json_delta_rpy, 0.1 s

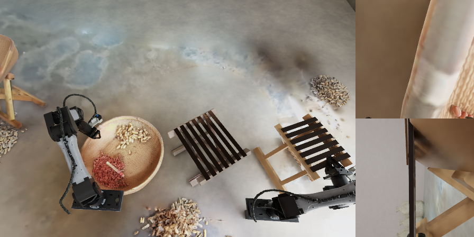R 233 -676 344, 100 5 -3, -3 0 -100, 5. L 404 584 89, 5 -16 -99, -44 -89 12, 75. Camera -98 31 1202, 51 2 -86, 5 -100 1

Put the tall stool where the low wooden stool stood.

{"right": {"position": {"x": -0.8, "y": -1.0, "z": 0.9}, "rotation": {"roll": -0.5, "pitch": -0.1, "yaw": 0.0}, "grip": 0.00}}
